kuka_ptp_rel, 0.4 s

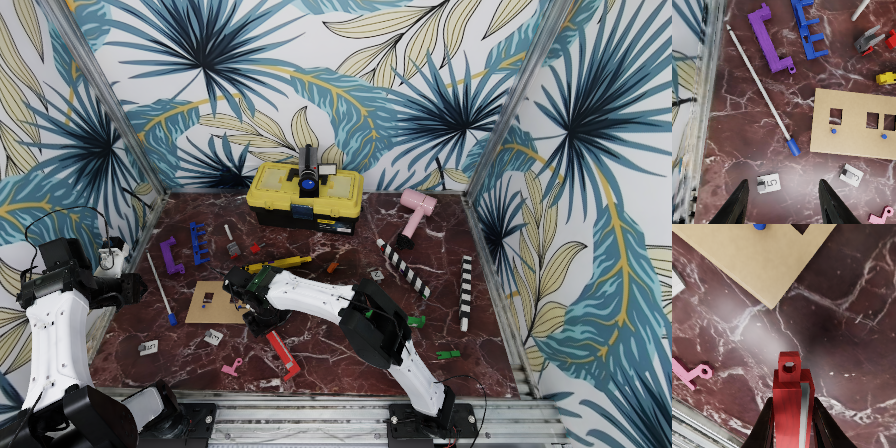R joints 62 126 102 -59 -2 24, 203 102 61, 0 14 -99, 62 -77 -11, 24. L joints 32 65 60 -59 14 21, 245 406 191, 47 2 -88, 10 -99 3, 49. Camera -109 -63 898, 62 -1 -79, 0 -100 2

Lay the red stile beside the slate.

R: PTP_REL {A1 -3.02, A2 -4.67, A3 -3.61, A4 4.04, A5 -3.02, A6 2.16}
R: GRIP(11.4)
L: PTP_REL {A1 -9.08, A2 -2.67, A3 0.27, A4 0.38, A5 0.63, A6 -7.77}
L: GRIP(47.9)
